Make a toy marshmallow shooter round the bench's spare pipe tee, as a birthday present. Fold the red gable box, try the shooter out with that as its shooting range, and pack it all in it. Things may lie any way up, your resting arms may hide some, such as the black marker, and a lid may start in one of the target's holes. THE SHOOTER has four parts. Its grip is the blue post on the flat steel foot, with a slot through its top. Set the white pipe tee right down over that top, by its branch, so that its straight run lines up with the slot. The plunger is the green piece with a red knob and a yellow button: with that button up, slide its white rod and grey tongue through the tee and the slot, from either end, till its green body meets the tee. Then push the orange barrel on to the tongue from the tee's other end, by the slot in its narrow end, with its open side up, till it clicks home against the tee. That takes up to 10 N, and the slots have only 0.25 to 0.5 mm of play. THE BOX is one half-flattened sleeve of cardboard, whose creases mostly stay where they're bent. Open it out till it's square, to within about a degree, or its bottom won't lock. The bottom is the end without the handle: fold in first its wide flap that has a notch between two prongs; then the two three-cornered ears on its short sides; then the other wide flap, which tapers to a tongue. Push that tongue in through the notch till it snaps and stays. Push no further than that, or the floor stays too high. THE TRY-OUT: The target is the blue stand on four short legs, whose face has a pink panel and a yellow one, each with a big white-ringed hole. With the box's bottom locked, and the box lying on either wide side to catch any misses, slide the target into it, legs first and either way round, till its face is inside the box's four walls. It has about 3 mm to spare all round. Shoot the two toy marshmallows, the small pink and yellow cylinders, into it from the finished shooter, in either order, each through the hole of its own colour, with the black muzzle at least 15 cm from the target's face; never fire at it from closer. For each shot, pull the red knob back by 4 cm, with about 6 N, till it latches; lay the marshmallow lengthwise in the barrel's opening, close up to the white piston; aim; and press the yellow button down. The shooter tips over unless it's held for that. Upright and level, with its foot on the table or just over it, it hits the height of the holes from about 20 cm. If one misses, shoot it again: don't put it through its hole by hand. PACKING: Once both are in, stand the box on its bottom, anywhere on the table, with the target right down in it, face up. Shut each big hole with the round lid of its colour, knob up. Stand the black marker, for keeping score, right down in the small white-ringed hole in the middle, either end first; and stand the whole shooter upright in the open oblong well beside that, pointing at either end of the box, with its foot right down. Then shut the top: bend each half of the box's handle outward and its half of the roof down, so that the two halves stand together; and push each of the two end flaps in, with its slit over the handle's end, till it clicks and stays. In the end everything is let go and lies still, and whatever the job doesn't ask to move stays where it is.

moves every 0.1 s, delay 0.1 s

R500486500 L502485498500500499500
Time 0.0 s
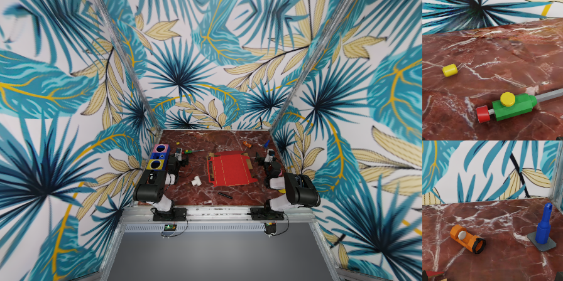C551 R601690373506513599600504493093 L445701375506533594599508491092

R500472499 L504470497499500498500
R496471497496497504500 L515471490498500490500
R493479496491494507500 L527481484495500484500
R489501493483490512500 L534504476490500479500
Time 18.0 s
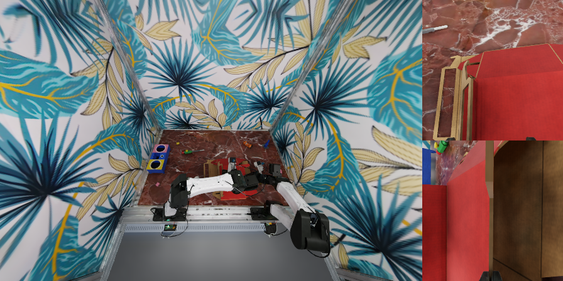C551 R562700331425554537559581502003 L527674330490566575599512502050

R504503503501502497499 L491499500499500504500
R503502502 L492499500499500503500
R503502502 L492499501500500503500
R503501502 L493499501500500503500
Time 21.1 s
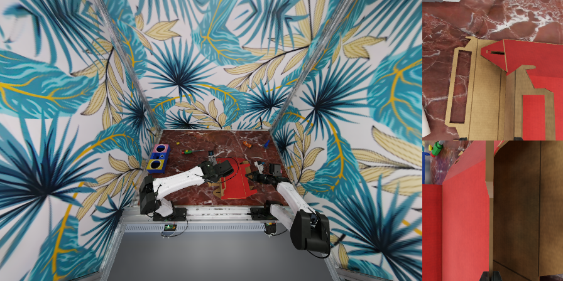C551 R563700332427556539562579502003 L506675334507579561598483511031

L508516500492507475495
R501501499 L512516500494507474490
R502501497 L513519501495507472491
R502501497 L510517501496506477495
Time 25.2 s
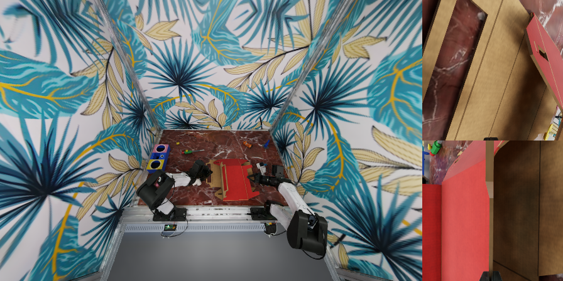C551 R566701329427556539561579502003 L505714345565564541554423534000

L502497503
L502497503
L502498502
L501499501
hold
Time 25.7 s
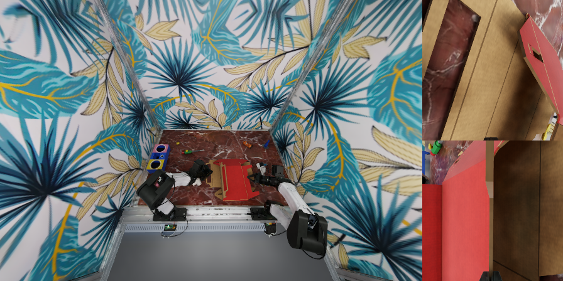C551 R566701329427556539561579502003 L506713345566563541553422534000

hold
R501502500499500502499 L510504501
R501504500498500504499 L519508503
R501503500499500503499 L526510505
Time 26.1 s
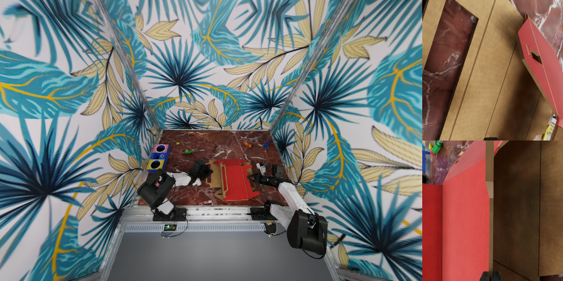C551 R566701329426555539560580502003 L507714346566563541554422534000

L529509504
L523508505
L518508505501497499500
L512509505501497499500
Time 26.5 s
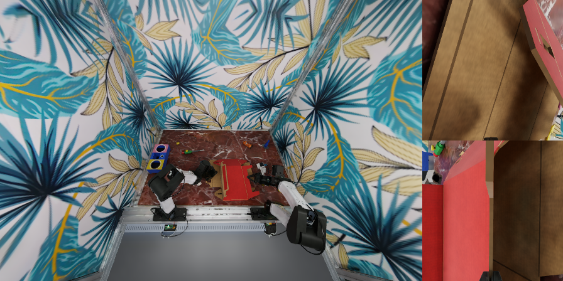C551 R567701329425554538558581500003 L515718346567564539554423533000

L508510503
L505510502
L503510502
L502511501
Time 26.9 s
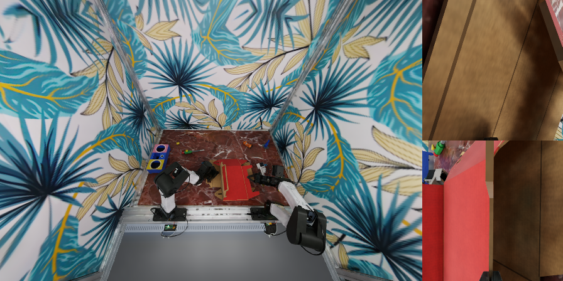C551 R566701329425553539558581501003 L518722347567563539553423534000

L501512500
L500511498
L497511496499499503500
R500495505 L496511494498499504500
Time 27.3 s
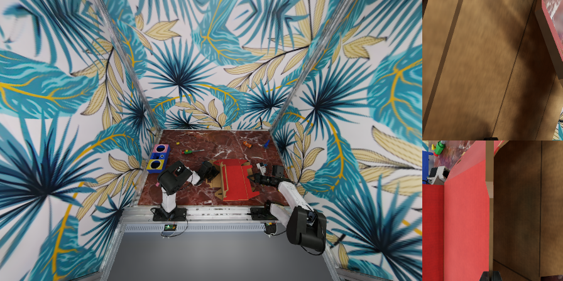C551 R566701329425553539559581502003 L519722349569560541551420531000

R500488510 L495511494497499504500
R500482516 L495511494497499504500
R500477521 L495511494497499504500
R500476525 L495511493497499504500
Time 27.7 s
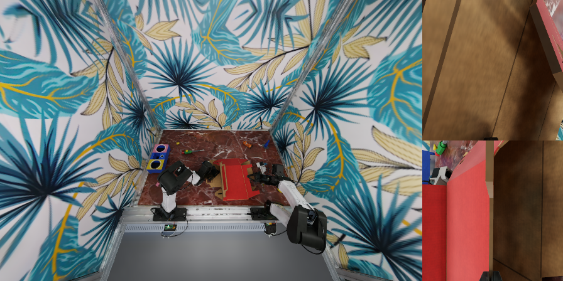C551 R566699331424553538558581502003 L519722349569560542551420531000

R501478526 L495512493497499504500
R501480528 L495511493497499504500
R502482530 L495511493497499504500
R503483532500503499499 L495512493497499504500
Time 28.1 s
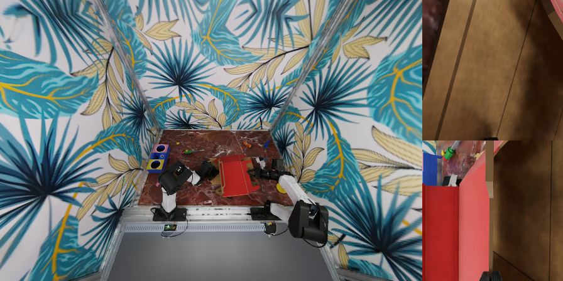C551 R565694337423553536557582503003 L519722349568559542551420531000

R504485533501503498499 L495512492497500504500
R505488527501504498499 L495513491496500504500
R504489527502504497499 L495513490496500504500
R504490526502504497499 L495514490496500504500
